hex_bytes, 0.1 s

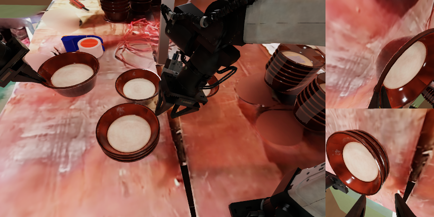R 30 327 253, -41 90 -12, 89 43 18, 41. L -298 311 332, 35 89 30, 62 -46 64, 2. Camera 465, 5 78 63, 100 -7 0

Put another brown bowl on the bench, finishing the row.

8088087F98008008008B78097B688B8008127C7FFF
